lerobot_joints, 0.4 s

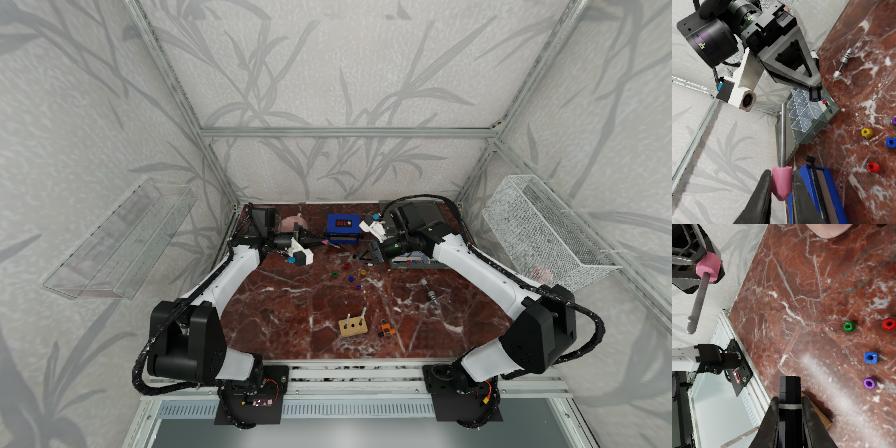R joints 28 93 80 -44 -43 11, 292 -18 215, 3 79 -61, 52 -53 -67, 14. L joints -7 87 63 -17 71 103, 332 101 253, 12 -97 -21, -48 13 -87, 13. Camera -45 55 798, 63 1 -77, 0 -100 -1
{"right_j1.pos": 28.4, "right_j2.pos": 93.3, "right_j3.pos": 79.6, "right_j4.pos": -44.0, "right_j5.pos": -42.8, "right_j6.pos": 10.5, "right_grip.pos": 15, "left_j1.pos": -7.0, "left_j2.pos": 86.9, "left_j3.pos": 63.5, "left_j4.pos": -17.2, "left_j5.pos": 71.5, "left_j6.pos": 103.0, "left_grip.pos": 14}

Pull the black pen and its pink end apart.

{"right_j1.pos": 25.2, "right_j2.pos": 106.1, "right_j3.pos": 69.6, "right_j4.pos": -15.9, "right_j5.pos": -33.0, "right_j6.pos": -14.8, "right_grip.pos": 0, "left_j1.pos": -7.0, "left_j2.pos": 86.9, "left_j3.pos": 63.5, "left_j4.pos": -17.2, "left_j5.pos": 71.5, "left_j6.pos": 103.0, "left_grip.pos": 0}
